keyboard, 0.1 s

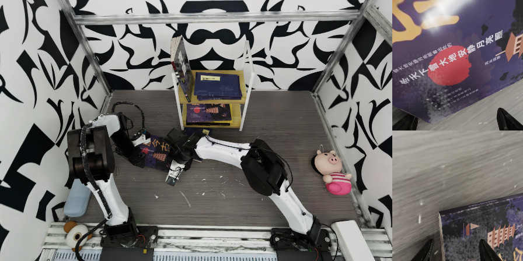R -114 844 410, -41 90 13, -87 -43 23, 47. L -285 849 428, 18 97 -16, 76 -25 -60, 86. Camera 873, -2 82 57, 100 2 0

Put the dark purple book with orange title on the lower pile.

R> d1 f4 s1 x1 L> d2 f1 s2
